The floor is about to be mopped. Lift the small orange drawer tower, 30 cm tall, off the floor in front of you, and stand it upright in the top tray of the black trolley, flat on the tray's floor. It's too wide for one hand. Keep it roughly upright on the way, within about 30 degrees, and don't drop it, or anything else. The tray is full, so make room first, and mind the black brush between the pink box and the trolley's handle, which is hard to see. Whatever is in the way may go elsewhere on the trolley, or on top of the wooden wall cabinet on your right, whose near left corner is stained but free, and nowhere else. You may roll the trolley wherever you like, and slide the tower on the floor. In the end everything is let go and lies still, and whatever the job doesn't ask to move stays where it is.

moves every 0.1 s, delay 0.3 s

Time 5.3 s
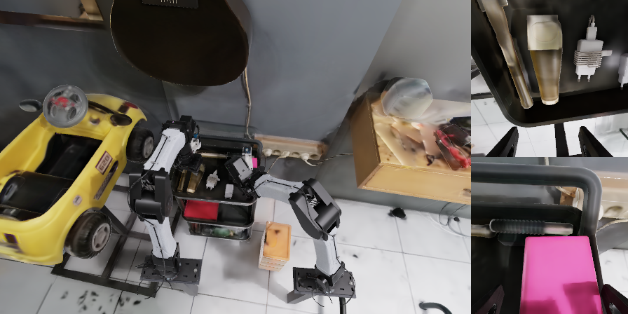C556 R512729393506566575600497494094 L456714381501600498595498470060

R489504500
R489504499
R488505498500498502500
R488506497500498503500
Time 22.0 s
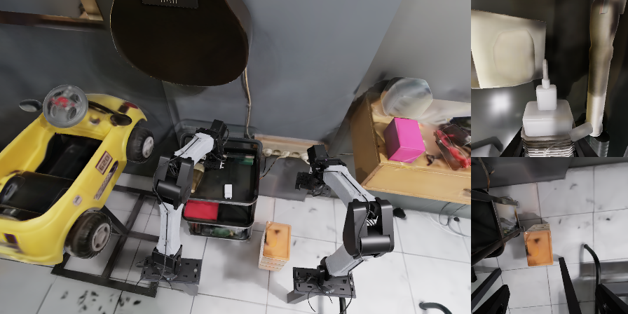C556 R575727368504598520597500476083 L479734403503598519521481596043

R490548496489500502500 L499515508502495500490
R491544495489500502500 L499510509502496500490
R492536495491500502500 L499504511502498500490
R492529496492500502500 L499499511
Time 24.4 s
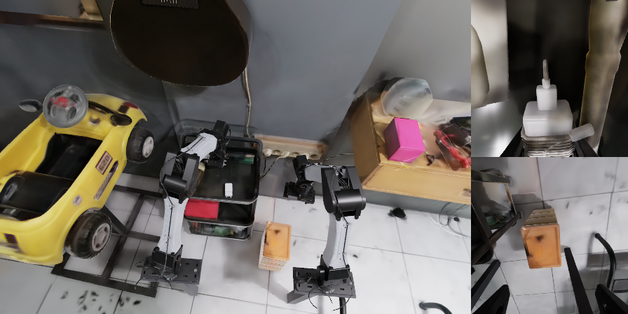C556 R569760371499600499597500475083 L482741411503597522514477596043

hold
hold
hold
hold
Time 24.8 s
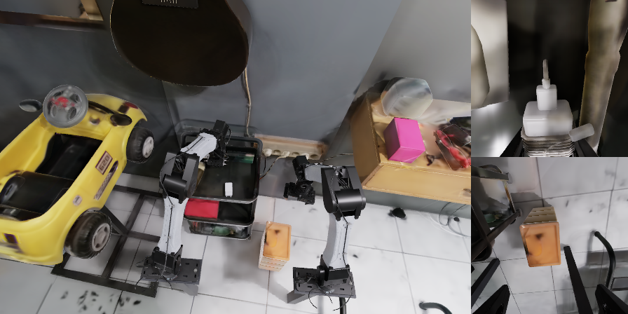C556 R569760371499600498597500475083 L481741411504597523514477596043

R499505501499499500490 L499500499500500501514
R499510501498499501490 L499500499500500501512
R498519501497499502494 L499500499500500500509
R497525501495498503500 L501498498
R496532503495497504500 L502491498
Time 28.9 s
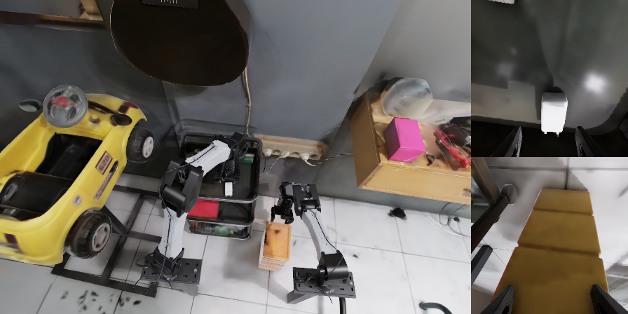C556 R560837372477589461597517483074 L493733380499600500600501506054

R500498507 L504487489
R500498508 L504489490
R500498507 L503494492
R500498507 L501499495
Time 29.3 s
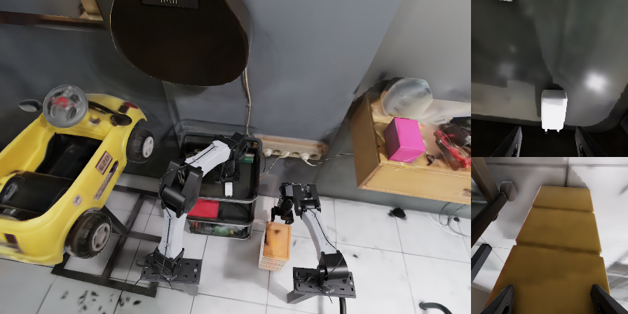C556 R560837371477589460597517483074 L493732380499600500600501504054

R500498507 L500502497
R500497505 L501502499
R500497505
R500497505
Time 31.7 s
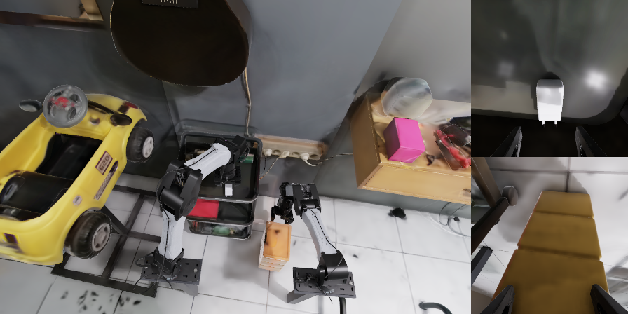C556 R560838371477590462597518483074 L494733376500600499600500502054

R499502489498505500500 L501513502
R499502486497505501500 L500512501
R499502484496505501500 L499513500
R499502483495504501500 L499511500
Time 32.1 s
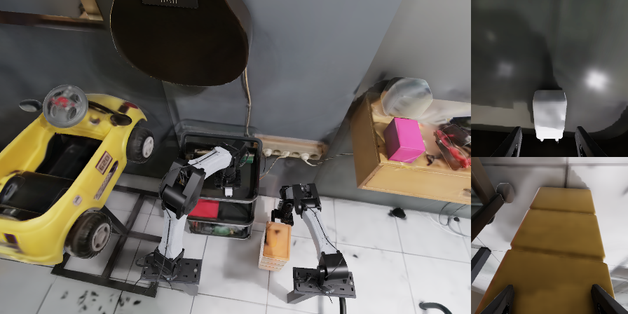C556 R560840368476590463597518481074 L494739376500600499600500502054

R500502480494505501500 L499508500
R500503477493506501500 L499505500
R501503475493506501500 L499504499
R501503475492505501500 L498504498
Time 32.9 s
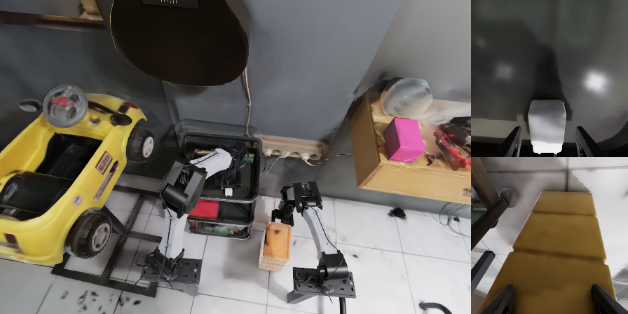C556 R560840369474591467596519478074 L494742377501600500600499502054

R500502474492503500500
R500502476492503500500
R499501481493502500500
R499500487495501501500
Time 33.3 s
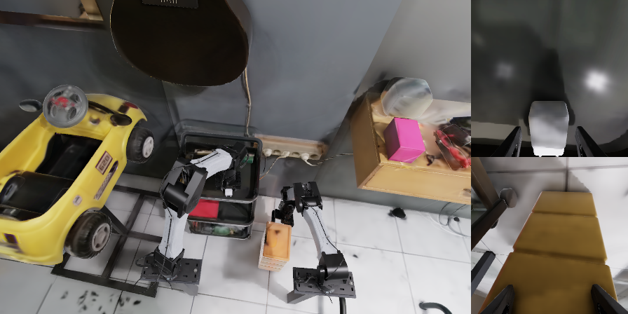C556 R561840368474591466596519477074 L494743377500600499600500502054

R499501489496501501500
R500501490496500501500
R499501490497500501500
R500502492
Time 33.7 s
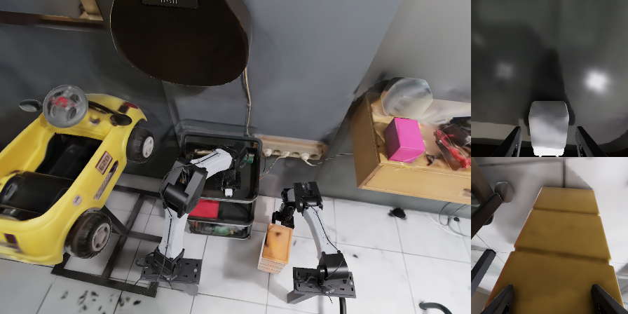C556 R561840365474590464595518475074 L494743377500600499600500502054

R500503494
R500503495
R501503495
R501503496
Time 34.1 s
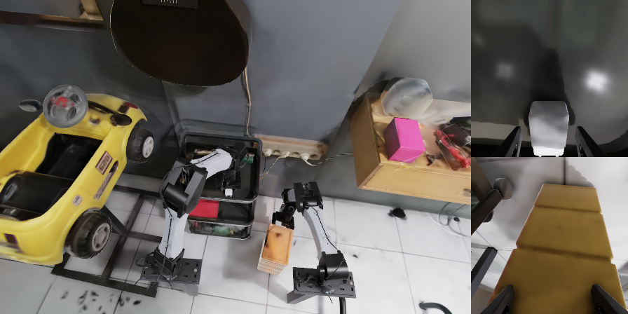C556 R561840364473589463595518473074 L494743377500600499600500502054

R501503496
R500503496
R501502497
hold
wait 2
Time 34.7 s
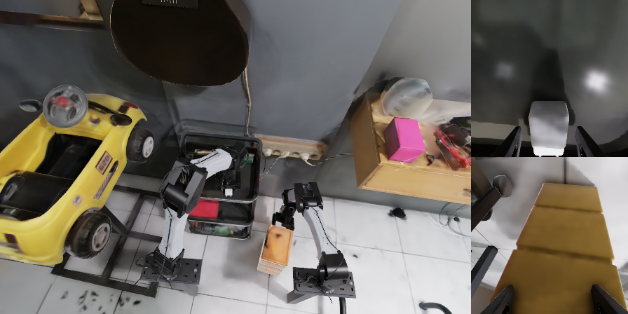C556 R560840363472588462594519473074 L494743377500600499600500502054

R504497509502500498460 L500500500500500500466
R507493518505501498460 L500500500500500500466
R510489527507501497479 L500500500500500500481
R512484536510502497500 L500500500500500500490
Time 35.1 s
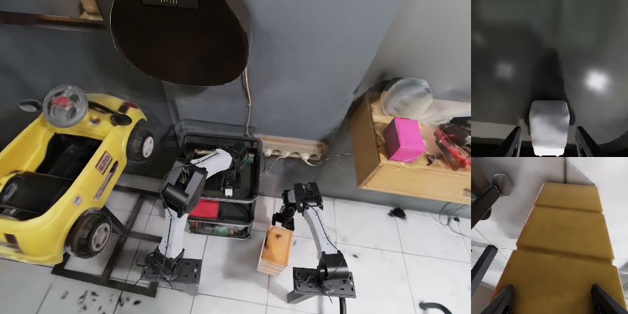C556 R560840362472588461594518473055 L494743376500600499600500502039

R512479540513500498500 L500488500500497500491
R511475544516498499500 L500476500500494500491
R509473546521492502500 L502467505501489499490
R506472548525488505500 L503463509503486498490
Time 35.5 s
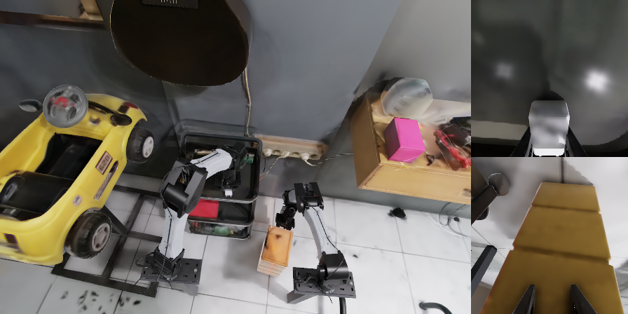C556 R562840362472588461594518472034 L494743376500600499600500502030

R505471548528484508500 L504468511504481497490
R504471548530482510500 L504475511505477496490
R502471547531481511500 L505481514506474495490
R500470547531481512500 L506484518508473494490
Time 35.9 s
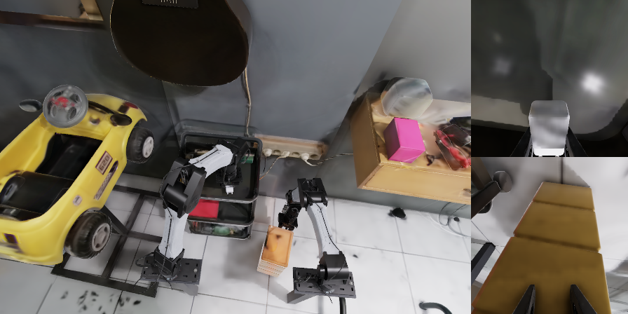C556 R564834361471590466595523480034 L495736378500600499599500514030

R500469546531480512500 L508484523509472493490
R499469546531480512500 L509485527510471493490
R499469544531480512500 L509485529511471492490
R499469542531480512500 L509488529510471493490
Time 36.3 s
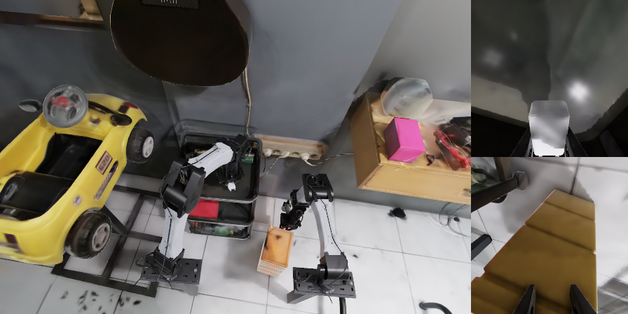C556 R565830361466591475594534497034 L496734380501600501594498534030

R499469540531480512500 L508491528510471493490
R498470538531480512500 L508491529510471494490
R498471536531480512500 L506495530509471495490
R498473538532480512500 L505496530509471495490
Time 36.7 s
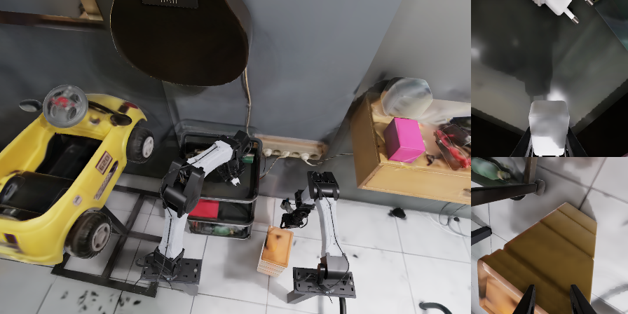C556 R565825362459590485588543520034 L499732386506599509581490557030

R499473547535480512500 L505496530509471496490
R499472549536481512500 L505495529510471496490
R498473547537481512500 L505495530510471496490
R498475545537481512500 L505496529510471496490
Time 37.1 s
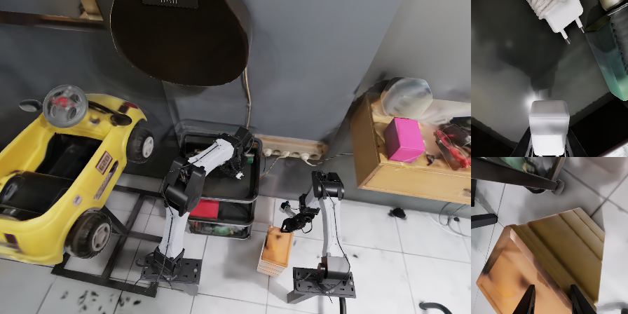C556 R564821357449585489575551542034 L502731392508598517560482578030

R498477542537481512500 L504499526509473496490
R497478540536481512500 L503500523509475497490
R498482536536481512500 L503505522507481498490
R498485533535481511500 L505509523506486498490
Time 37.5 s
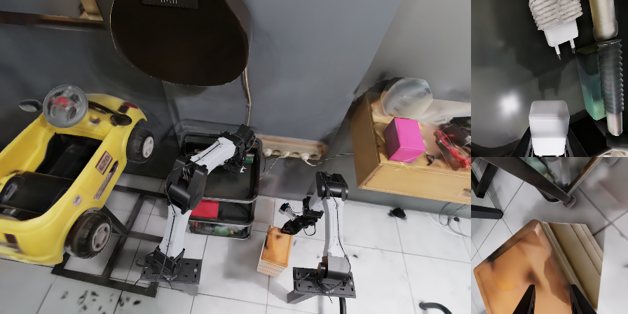C556 R563819357441580495562550560034 L503730398507597523538476589030

R498490528532483510500 L505513522506491498490
R498494524529486509500 L502514518505493499490
R499495524526488507500 L501512515505495500490
R501494528523491505500 L500508513504496500490
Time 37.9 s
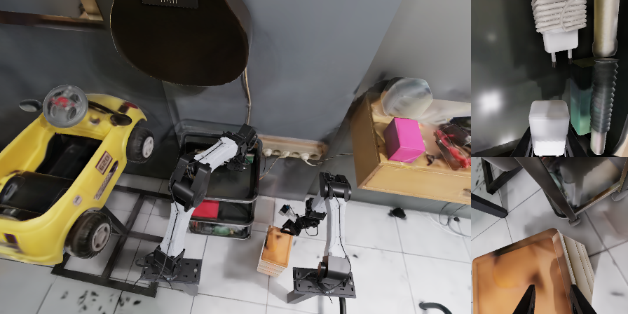C556 R562816358432573500544542579034 L504734402504596527521473594030

R502493532521494504500 L500507512504497500490
R503493532519496503500 L500506511504498500490
R503494528517497502500 L500506511504498500490
R504495526515497502500 L499508511503498500490
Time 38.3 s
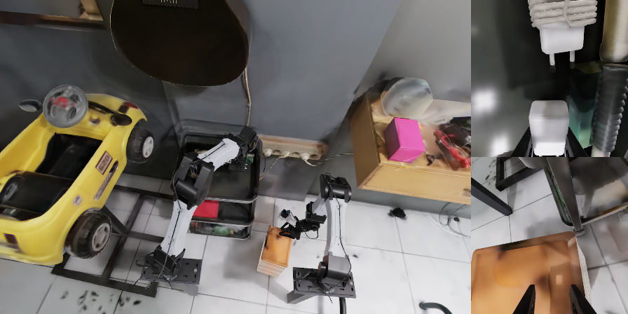C556 R560817355426568500532535588034 L505738404504596528517472594030

R504495527515498502500 L499509511503498501490
R504495527514499502500 L498507509503498501490
R505495528513499501500 L498502509503498501490
R505494529513500500500 L498498509504498500490
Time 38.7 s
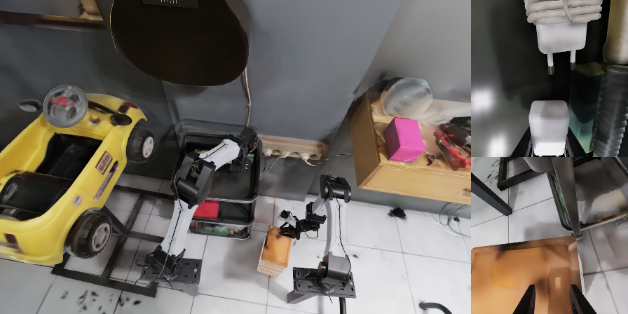C556 R559817355425566500528531591034 L506740406505596529515471594030

R505494529512500500500 L498498509504499501490
R505494529512501500500 L498498509504499501490
R505494528511501500500 L497498508503499501490
R505495523509501500500 L498498507
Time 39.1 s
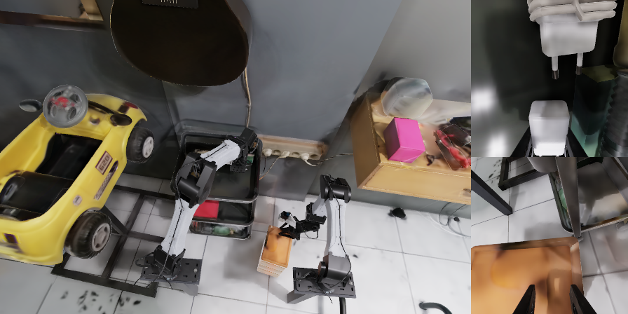C556 R559817355424565501526530592034 L506742406504596528515471595030

R503495517507500500500 L498499505
R502495511504500500500 L499499504
R501496507 L499500502
R501496506
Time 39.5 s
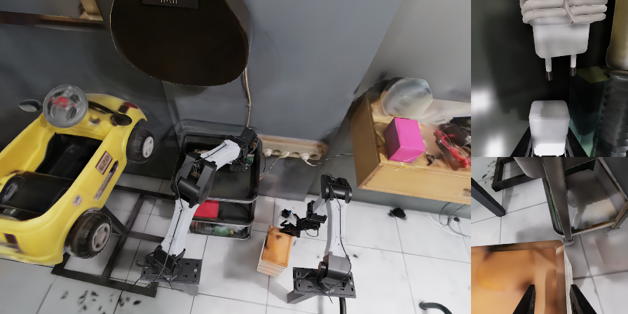C556 R560817360424564506527523593034 L506741407504595530514470594030

R501497504
R500498502
hold
hold
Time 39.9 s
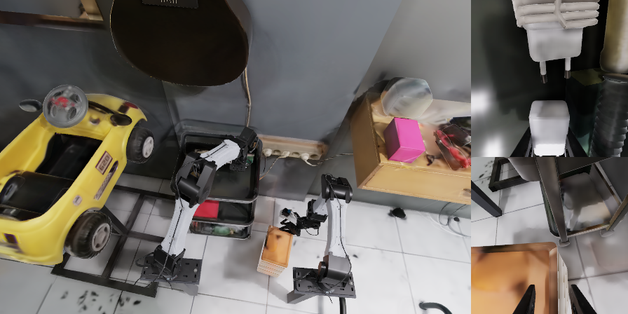C556 R560816362424564508527521594034 L505741408503595531514469594030

hold
R501505498 L500500500500500500514
R502509498 L500500500500500500514
R503514498 L500500500500500500511
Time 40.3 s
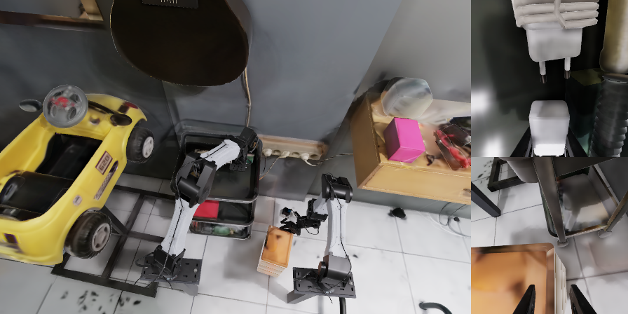C556 R561816362424564508527520594034 L505741408503595531514469594030

R502518492
R500521484496501500500 L500494500
R498524476494501501500 L500488500
R498523477494501501500 L500483499
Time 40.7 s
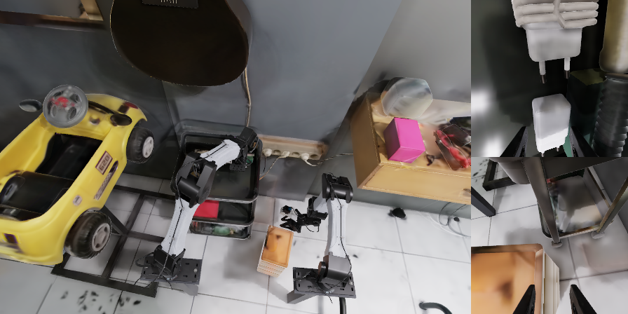C556 R562816367424565511527515595034 L505741408503595531514469594043

R499522481496501500500 L499480498
R500519484497501500500 L498475496
R499517484497501500500 L498468495
R499516485497501500500 L500458490
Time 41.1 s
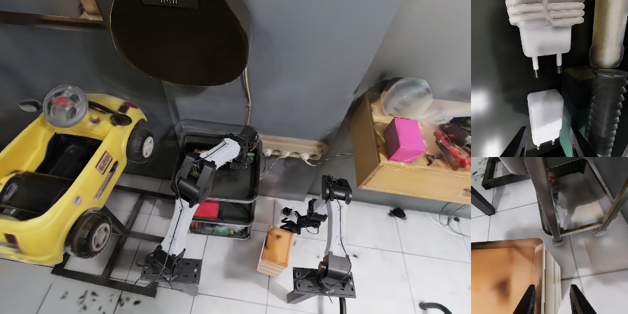C556 R562820364424564510528518594034 L506738409504595531514468594043

R499514485496500500500 L501450484500501500500
R499513485496500500500 L501451481
R499512485496500500500 L504457475501504501500
R498512483495500500500 L507468471501505501500
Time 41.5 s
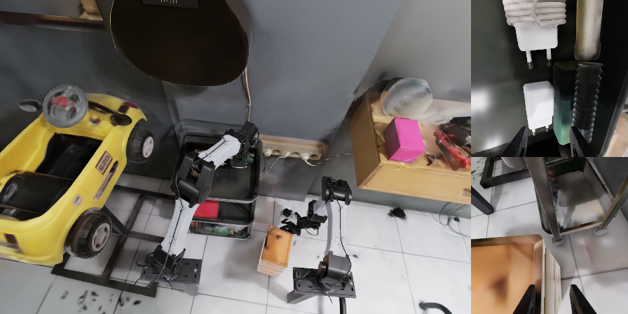C556 R562821364424564511528517594034 L506733409503595531514469594043

R498512482495500500500 L509478468500506502500
R498512483495500500500 L507485469499505502500
R498512483495500499500 L504488475500504502500
R499511484495499497500 L501489481500503502500
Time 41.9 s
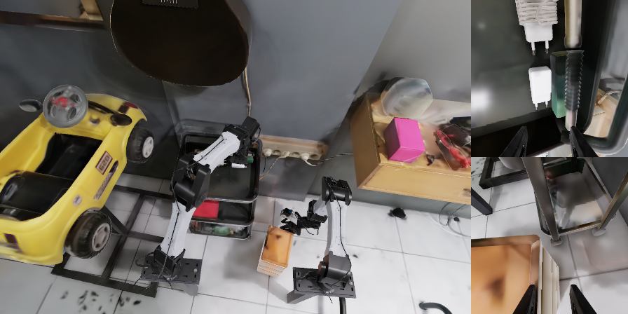C556 R562821365423563512528517594034 L507723403504595532517468593043

R499511484495499496500 L500488483
R500511484495499496500 L501488484501503501500
R500511484495499496500 L501488482501503501500
R500511487496499496500 L503488482501503500500
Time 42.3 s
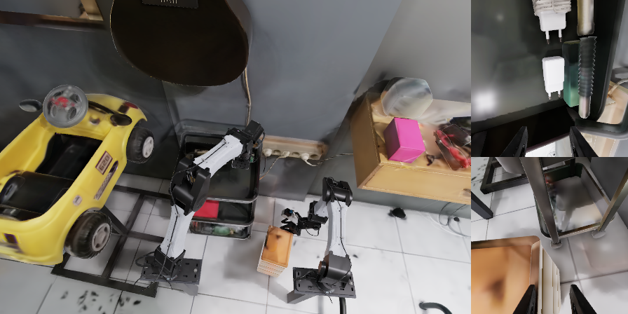C556 R562821365422561513529517594034 L509722399503595531520469593043

R500511487496499496500 L503487483501503500500
R500511487496499496500 L502488486
R500511487496499496500 L501489488
R500510487496499496500 L500490490
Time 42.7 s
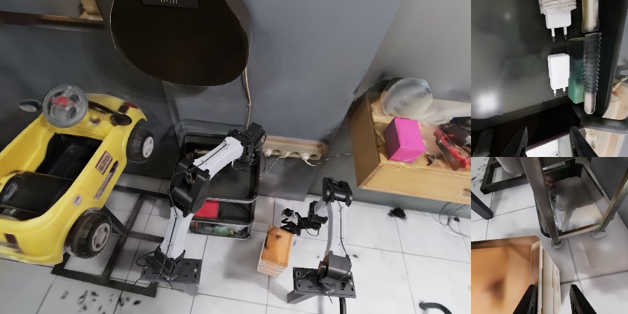C556 R562821365422561513529517594034 L509722396503595531522469593043

R500510487496499496500 L499491490
R500510486496499496500 L499491490
R500510487496499496500 L499490490
R500510487496499496500 L500490493
R500510487496499496500 L500493496
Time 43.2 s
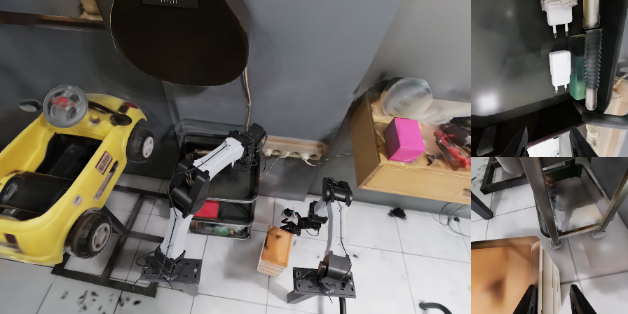C556 R562821365422561513529517594034 L509721395503595531523469592043

R500510487496499496500 L499499498
R500510486496499496500 L498504498
R500510487496499496500 L499504499
R500510487496499496500 L500503499
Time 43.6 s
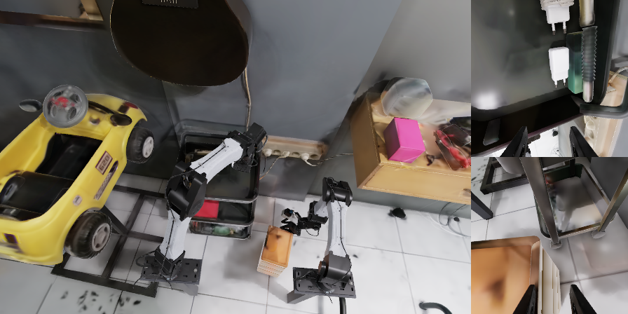C556 R562821365422561513529517594034 L510718394505594533523467592043

R500510487496499496500
R500510487496499496500
R500510487496499496500
R500510486496499496500
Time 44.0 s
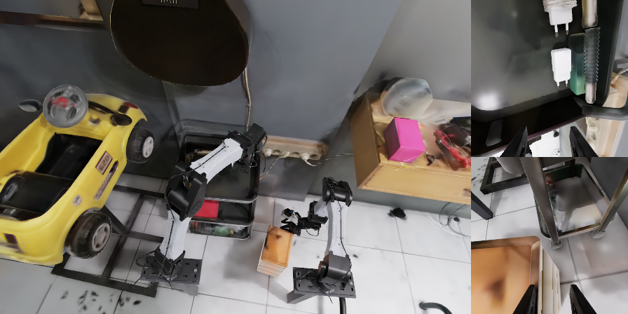C556 R562821365422561513529517594034 L509718393504595532524468592043

R500510487496499496500
R500510487496499496500
R500510487496499496500
R500510487496499496500
R500510486496499496500
R500510487496499496500
R500510487496499496500
R500510487496499496500
R500510486496499496500
R500510487496499496500
R500506485496499496500
R499501484496499496500
R499500482496499496500
R499499484496499496500
R500498499
R501499511503499498500
R501500514504499499500
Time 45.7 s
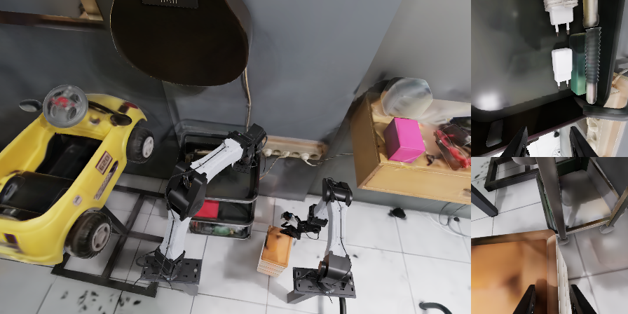C556 R561823356423563508529523593034 L509719393504595532524469592043

R501502514503499499500
R501502512503499499500
R501502511503499499500
R501502510504499498500
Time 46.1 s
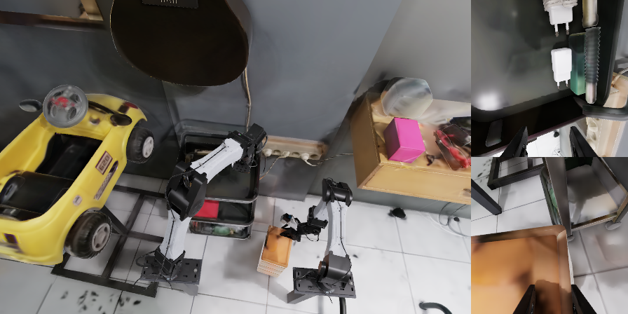C556 R562823357423564508529524593034 L509719393504595532524468592043

R501502510504499498500
R501502510505499497500
R501502510505499497500
R502502509504499498500
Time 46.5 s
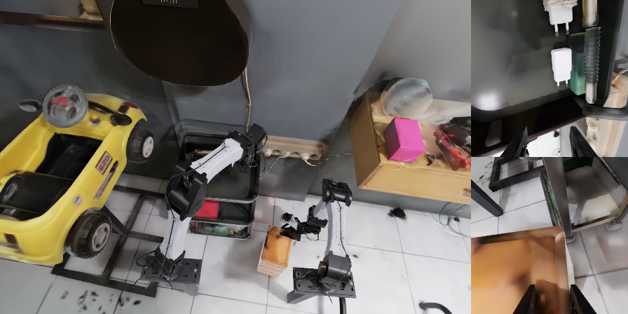C556 R562823357423563507529525592034 L509719393504595532524468592043

R502502508504499498500
R502502509504499497500
R502502509504499497500
R502502508504499497466 L503500495501503502493
R502502507503500498466 L506500489502507504493
R504502506503499496486 L512501479504512507495
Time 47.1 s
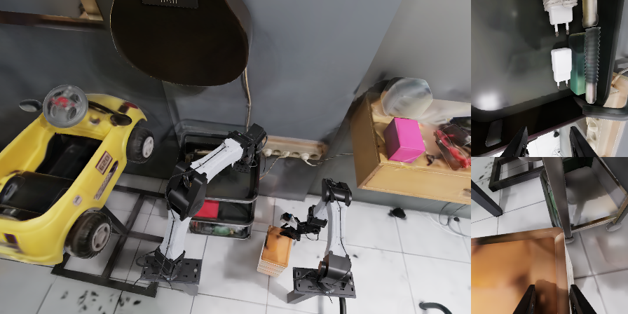C556 R561823358423563508529524593034 L509719393504595532524468592043

R505504501501499495500 L514501470506517510500
R505504501500499495500 L515497467508519511500
R505504501500499495500 L516489469510520511500
R504501499501499495496 L516485473512521510500
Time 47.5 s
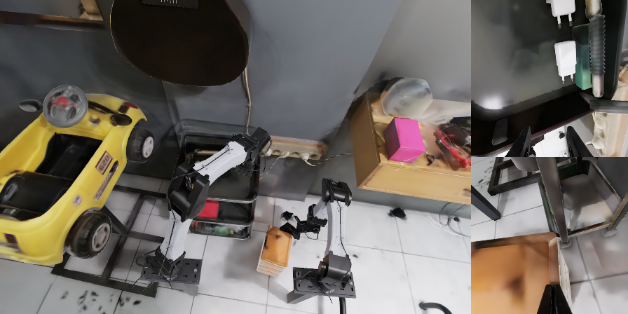C556 R561822360421560510529522593005 L512721389501595532531469590037

R504497497502499495496 L514487473512521511500
R503495494504499494496 L512490472511521511500
R502493492505499494496 L513491472511520512500
R502492491505499494496 L513490472511520511500
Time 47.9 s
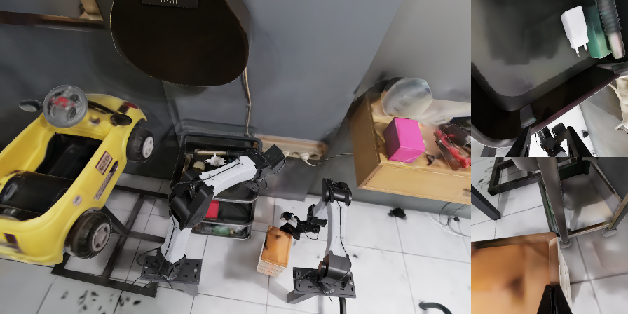C556 R561822360421561510529521593005 L520721375498592539556469577036

R502493493504499494496 L513490472511520511500
R503495497503499495496 L512490473511520511500
R504497500501499495496 L510489477510518510500
R504497502500499495496 L506490484509514508500
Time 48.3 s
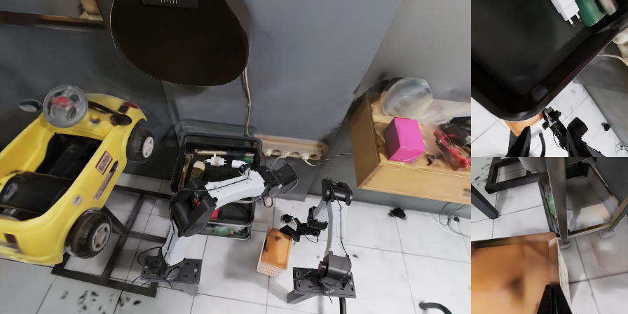C556 R560820357422561513529517594005 L526722365497589546573471562036

R504497501500499496496 L503490488508512507500
R504497501500499496496 L501491490507510506500
R503497500499499496496 L501492491506509506500
R503496500499499497496 L501492491505508505500
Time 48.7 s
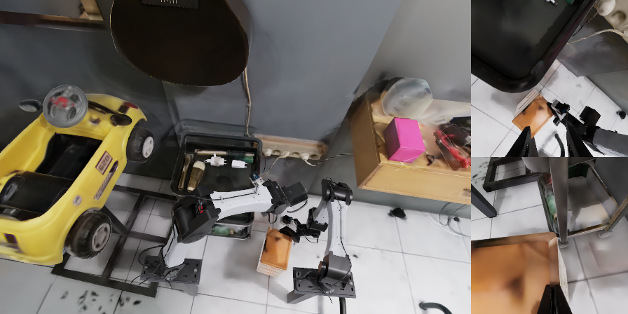C556 R560820356423562515530514594005 L531721356498585553586475544036

R502497500 L500493493505507504500
R501497500 L498494497504505503500
R500497499 L497494497504504503500
R499496499 L497495496504505503500
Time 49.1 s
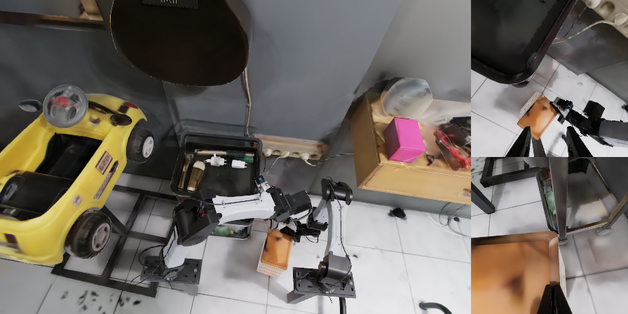C556 R561820356425565514529513595005 L534720353499583556590477536036

R498496499 L499495494504505504500
R498496499 L498496495503505503500
R498497500 L497496498503503503500
R498497500 L495496501502502502500
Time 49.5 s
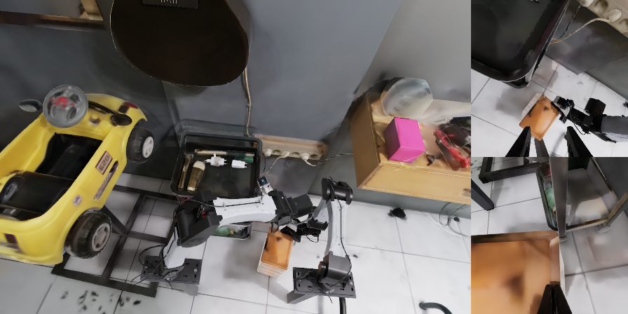C556 R561820356427567513529513595005 L535720351500581558592478532036

R498497500 L494496502502501502500
R498497500 L495497501
R498497500 L495497501
R498497500 L495497501
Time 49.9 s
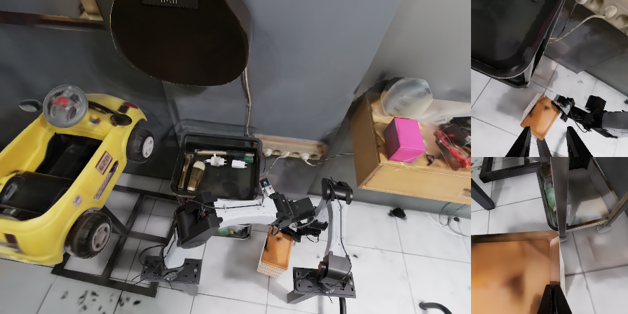C556 R561820356427567513529513595004 L535720350500581559593478529036

R498497500 L495498500
R498497500 L497497500
R498497500 L499496500
R498497500 L500496500
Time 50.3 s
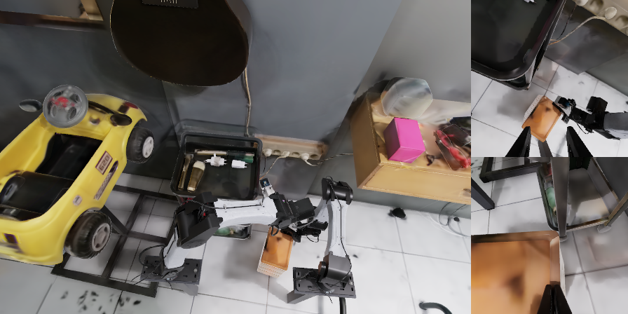C556 R561820356427567513528513595004 L535720350499580560594480528036

R498498500 L500498500
R498498500
R498498500
R498498500
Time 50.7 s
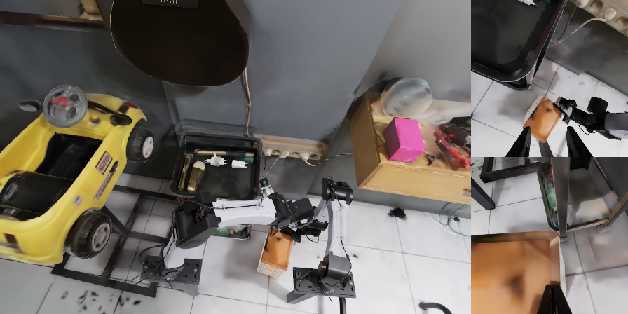C556 R561820356427567513528513595004 L534719350499580560594480528036

R498498500
R498498500
R498498500
R498498501
R498498501
R498498501
R499498501
R499498501
R499499501
R499499501
hold
R496497506503498500497
R494495511504495500497
R491492520506491500497
R487489527509488500497
R488486533512487499497
R492483538515488499497
